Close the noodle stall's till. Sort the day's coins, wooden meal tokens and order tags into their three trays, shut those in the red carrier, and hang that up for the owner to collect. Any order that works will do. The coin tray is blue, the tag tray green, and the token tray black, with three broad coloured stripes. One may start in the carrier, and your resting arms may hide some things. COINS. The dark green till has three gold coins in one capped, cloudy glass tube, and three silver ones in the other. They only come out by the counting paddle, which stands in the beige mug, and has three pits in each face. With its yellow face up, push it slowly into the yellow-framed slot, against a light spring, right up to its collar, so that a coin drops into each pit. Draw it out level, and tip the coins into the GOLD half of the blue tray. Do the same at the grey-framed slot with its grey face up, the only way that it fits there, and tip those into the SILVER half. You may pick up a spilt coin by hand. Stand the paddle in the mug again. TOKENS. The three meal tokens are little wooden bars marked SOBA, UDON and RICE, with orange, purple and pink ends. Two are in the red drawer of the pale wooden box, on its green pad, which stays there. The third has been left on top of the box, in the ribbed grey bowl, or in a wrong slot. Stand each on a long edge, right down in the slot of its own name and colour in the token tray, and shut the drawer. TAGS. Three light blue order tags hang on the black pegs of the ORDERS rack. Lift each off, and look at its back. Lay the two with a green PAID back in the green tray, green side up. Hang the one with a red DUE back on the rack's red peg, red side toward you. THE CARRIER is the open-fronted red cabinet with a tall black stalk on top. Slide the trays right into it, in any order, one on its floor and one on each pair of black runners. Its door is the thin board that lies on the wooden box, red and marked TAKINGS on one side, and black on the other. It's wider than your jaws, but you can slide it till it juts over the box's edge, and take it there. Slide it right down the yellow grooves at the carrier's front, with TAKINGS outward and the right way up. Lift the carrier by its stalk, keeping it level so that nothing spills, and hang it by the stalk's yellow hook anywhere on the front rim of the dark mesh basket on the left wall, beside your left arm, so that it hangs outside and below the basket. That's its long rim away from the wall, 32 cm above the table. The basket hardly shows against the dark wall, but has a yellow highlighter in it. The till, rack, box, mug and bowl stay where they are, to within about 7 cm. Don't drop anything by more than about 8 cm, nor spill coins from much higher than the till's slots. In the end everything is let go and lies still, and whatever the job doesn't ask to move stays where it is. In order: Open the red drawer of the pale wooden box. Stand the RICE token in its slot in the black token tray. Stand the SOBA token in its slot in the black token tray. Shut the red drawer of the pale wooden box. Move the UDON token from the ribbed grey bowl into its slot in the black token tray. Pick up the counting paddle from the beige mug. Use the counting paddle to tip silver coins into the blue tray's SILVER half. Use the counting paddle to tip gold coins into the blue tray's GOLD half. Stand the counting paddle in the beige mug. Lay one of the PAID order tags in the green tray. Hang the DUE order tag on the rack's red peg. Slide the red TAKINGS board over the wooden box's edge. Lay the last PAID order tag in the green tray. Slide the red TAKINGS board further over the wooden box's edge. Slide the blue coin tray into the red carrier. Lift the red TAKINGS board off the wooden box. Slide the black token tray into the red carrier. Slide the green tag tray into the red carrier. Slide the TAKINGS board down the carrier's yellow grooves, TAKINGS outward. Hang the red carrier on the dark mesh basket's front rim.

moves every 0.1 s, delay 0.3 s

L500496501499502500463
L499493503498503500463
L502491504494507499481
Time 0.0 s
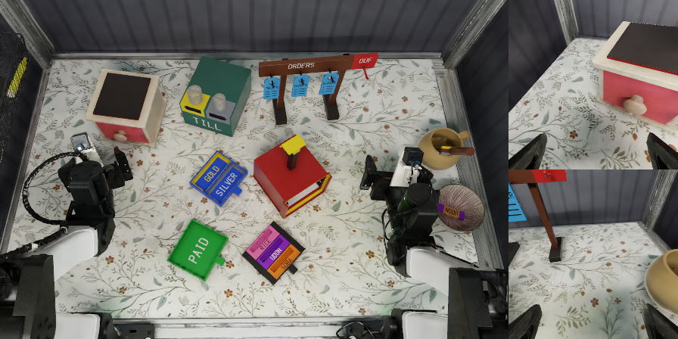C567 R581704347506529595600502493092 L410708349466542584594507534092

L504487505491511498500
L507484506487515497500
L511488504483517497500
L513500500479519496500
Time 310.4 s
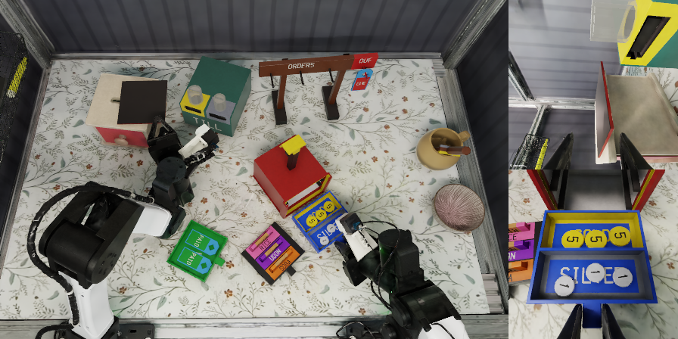C567 R550719302459570559582499558016 L447700366467503594508600499040

R502496507503505501490 L503507514498503502500
R503497506502505500490 L502507513498502502500
R503498504501504500490 L500506513
R504498504501504500490 L500506513498500502500
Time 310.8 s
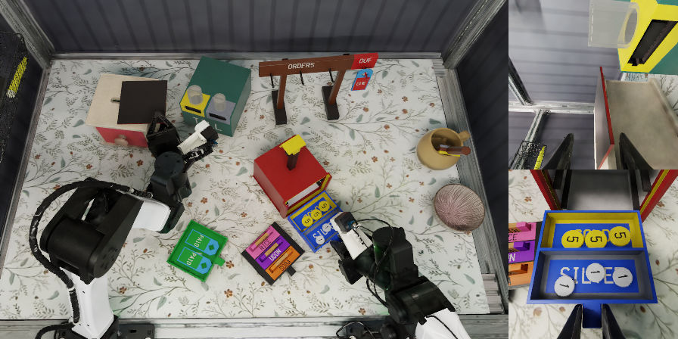C567 R549720303458570558581499559016 L447700369469503595509600499040

R503499503500504500490 L501507512
R502499502 L502509509498501502500
R501499501 L502509506497501503500
L502509505498501502500
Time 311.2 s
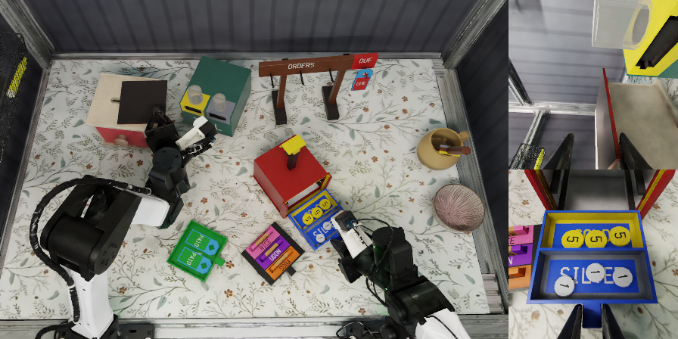C567 R549720303459569560582498558016 L446700371469503595509600500040

L503508505498501502500
L503508505498501502500
L503506504498501502500
L502503503
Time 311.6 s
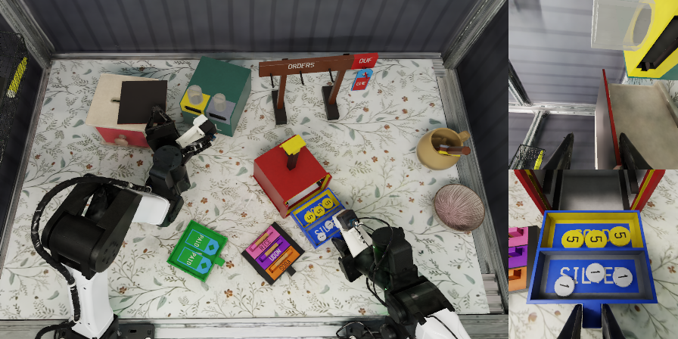C567 R550720304461569561584499555016 L446700372469503595509600500040

L501501502
hold
hold
hold
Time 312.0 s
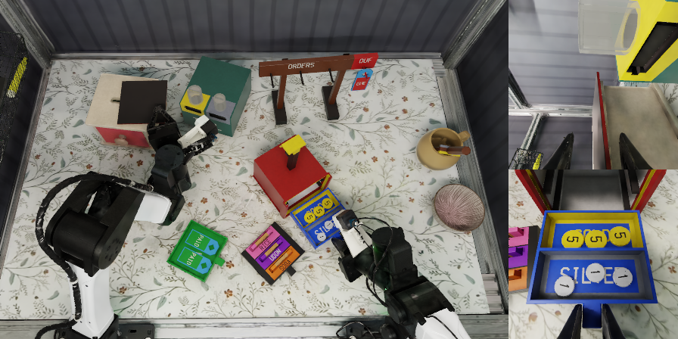C567 R550720304461569561583499555016 L447702374470504595508600498040

hold
hold
hold
L500500500500500500460
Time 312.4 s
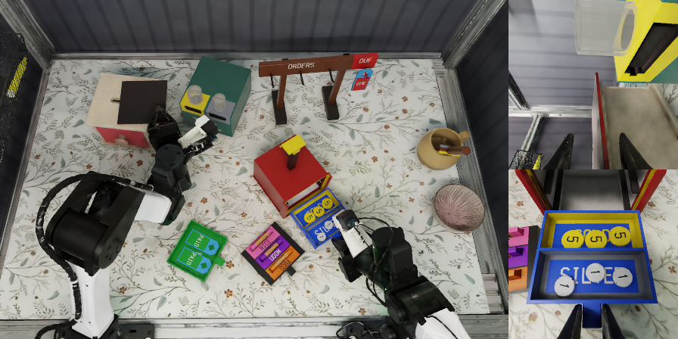C567 R550720304461569561583499555016 L447702374470504595507600498040

L500500500500500500460
L500500500500500500483
hold
L500502499
L499502499
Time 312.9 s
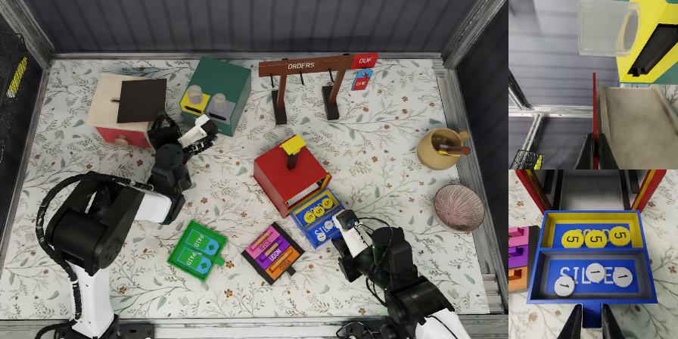C567 R550720304461569561583499555016 L447701374470504595507600498003

R498494505502499501490 L504492498501500499497
R496488510504500502490 L508481496
R495487512504500502490 L510473495
R493488513504499502490 L509465495502500498497
R494491513504500502490 L507461491502500498497
R494493513504500502490 L502460489503499498497
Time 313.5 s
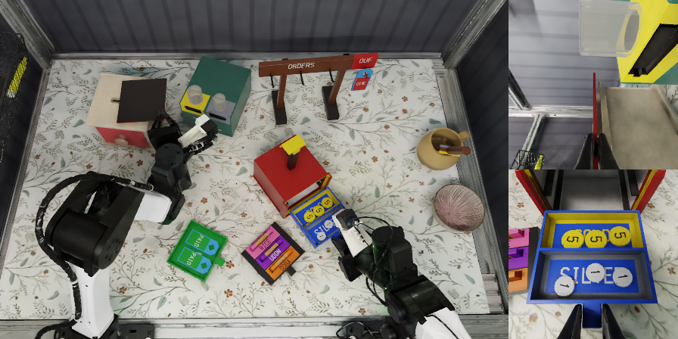C567 R549719304461569561583499555016 L447701374470504595507600498003

R495493511504500502490 L500466490503499498497
R493492513504500502490 L499473492503499498497
R491492515504500502490 L499479493
R492492514504501502490 L499483494
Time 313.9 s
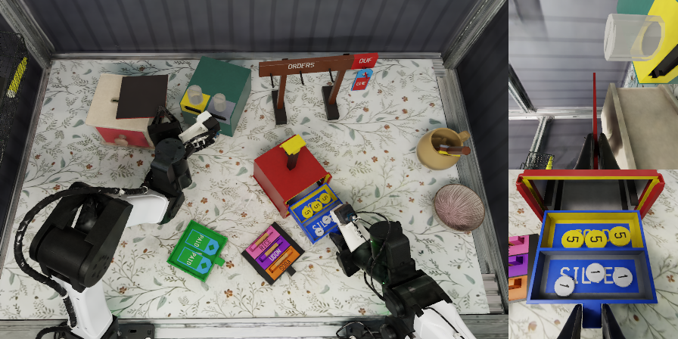C567 R548718307461569561583499555016 L448694372471506595506600496003

R493493513503501502490 L500482494503499498497
R494495512502501502490 L500482495504499498497
R496498509 L500482495504499498497
R498500505501501501490 L500481495505499497497
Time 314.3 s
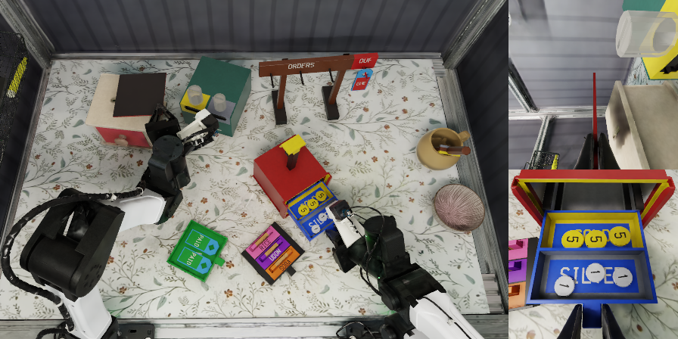C567 R546719309460569560583499556016 L448692372470507595505600494004

R500501501 L500481495505499497497
R501503499500501500490 L500482496505499497497
R501503500 L501490497503499498497
R501503500 L501497498
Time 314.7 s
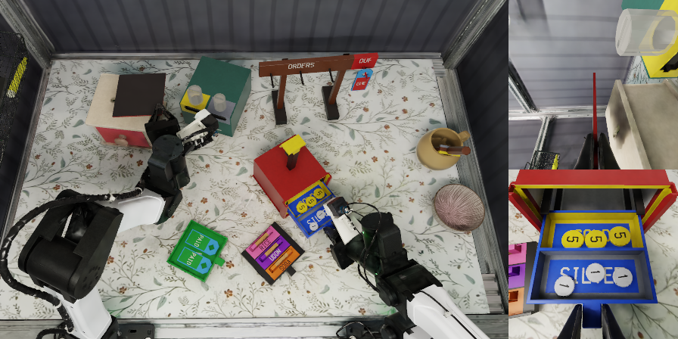C567 R545719310460570560583499556016 L448691371470507595505600494004

R501503499
R501503500
R501503500
R501503500
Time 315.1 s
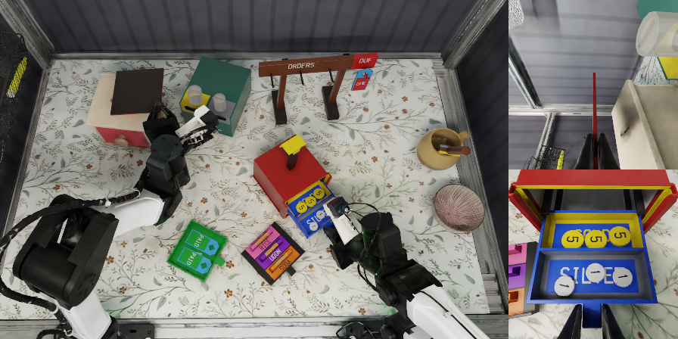C567 R545719310460570560583499556016 L448687371470505595507600497004

R501503499
R501504499
R501504498
R501503499
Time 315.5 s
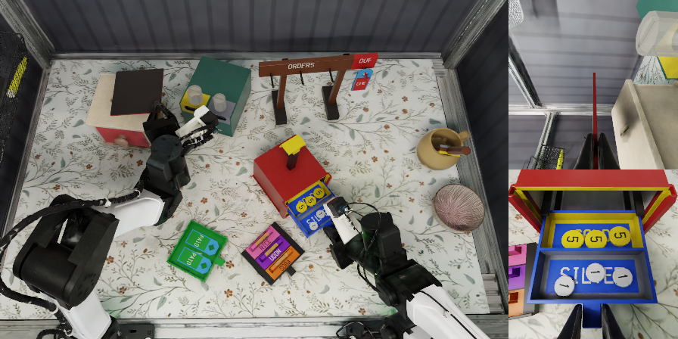C567 R545719310460569560583499556016 L448687371469505595507600497004

hold
hold
hold
hold
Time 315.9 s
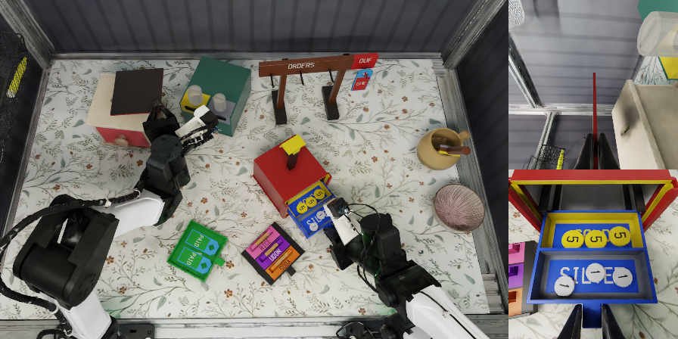C567 R545720310461570560583499556016 L448687371469504595507600498004

hold
R498498505501500501490 L502500499500502497497
R495496510503501501490 L505498498500504494497
R491495516503501502490 L507494494498505488497
R488494520 L508488490497506483497
R486494523 L511479488496507478497
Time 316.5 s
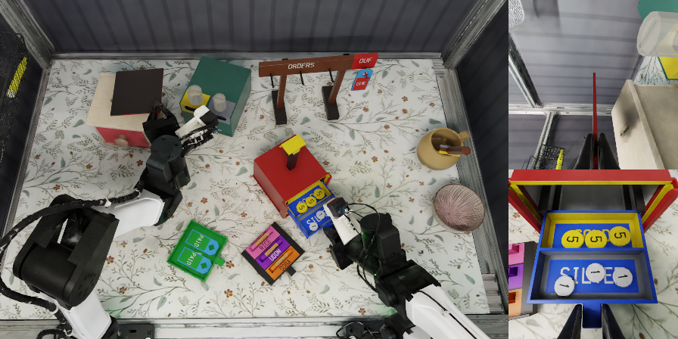C567 R545720310461570560583499556016 L448687370469505595508600498004

R484493525 L513477488496507475497
R484494525501500500490 L513484487493508474497
R484494525 L514488487491508474497
R486495521 L512489486490508474497
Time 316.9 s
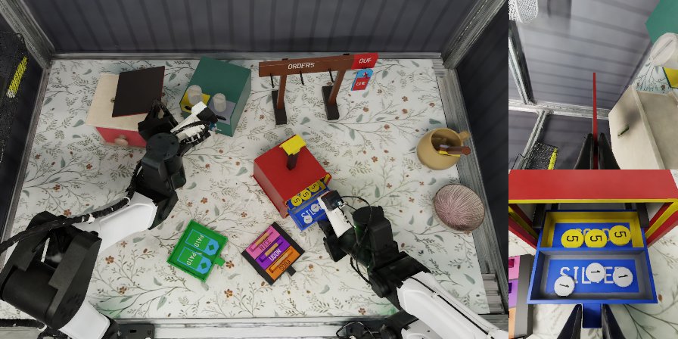C567 R543721314460569561583499555016 L449682368473508596522598498004

R488497518500500500490 L511488486491508473497
R492497512500500500514 L508488485491507473497
R495497508500500500513 L506487486491507473497
R498497503500500500512 L507487486491507473497
